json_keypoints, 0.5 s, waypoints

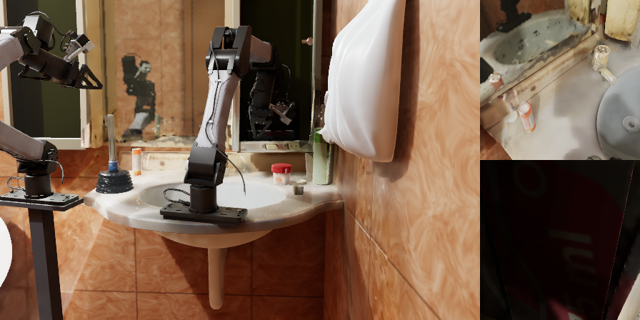R 423 -255 150, 18 22 -96, -90 -36 -25, 64. L 166 157 303, 77 -48 -43, -53 -85 -1, 59. Camera -885 -560 331, 95 26 -20, 26 -96 0
{"right": {"points": [401.2, -281.0, 265.3, 461.0, -240.0, 160.9, 385.3, -270.0, 139.7]}, "left": {"points": [74.0, 214.4, 355.2, 144.8, 123.8, 302.9, 187.0, 190.6, 303.9]}}

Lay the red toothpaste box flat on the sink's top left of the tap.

{"right": {"points": [398.4, -280.7, 266.0, 458.6, -239.7, 161.5, 381.6, -269.9, 140.2]}, "left": {"points": [74.0, 214.4, 355.3, 144.6, 123.4, 303.1, 187.2, 191.0, 304.0]}}
